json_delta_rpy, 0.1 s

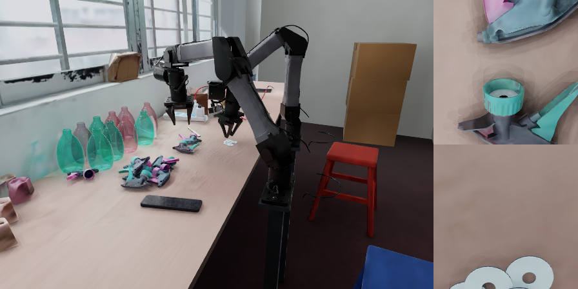R 250 -135 34, 10 -5 -99, -40 -92 1, 32. L 395 14 114, 0 -17 -99, -96 -27 5, 52. Camera -70 1050 428, 28 -90 -34, -95 -30 0

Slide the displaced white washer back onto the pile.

{"right": {"position": {"x": 6.0, "y": -4.4, "z": 5.7}, "rotation": {"roll": 1.0, "pitch": 0.9, "yaw": -3.3}, "grip": 0.34}, "left": {"grip": 0.57}}
